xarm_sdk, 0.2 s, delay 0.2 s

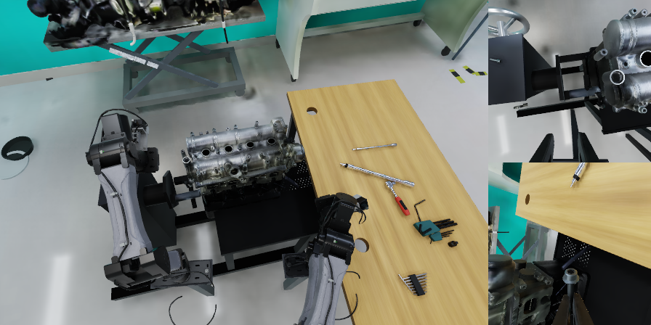R 181 -279 151, 76 -18 -63, -65 -28 -70, 5. L 274 276 310, 45 -1 -89, 0 -100 1, 24. Camera -148 4 981, 51 -2 -86, -7 -100 -2
right.set_servo_cartesian([180.7, -279.2, 150.6, -131.6, -19.5, -87.1])
right.set_gripper_position(43)
left.set_servo_cartesian([274.5, 276.0, 310.0, 179.5, -26.8, 0.5])
left.set_gripper_position(224)

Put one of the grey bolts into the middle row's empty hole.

right.set_servo_cartesian([204.4, -183.5, 189.8, -139.5, -35.3, -35.9])
right.set_gripper_position(0)
left.set_servo_cartesian([271.4, 258.2, 313.6, 175.9, -28.0, -0.5])
left.set_gripper_position(218)
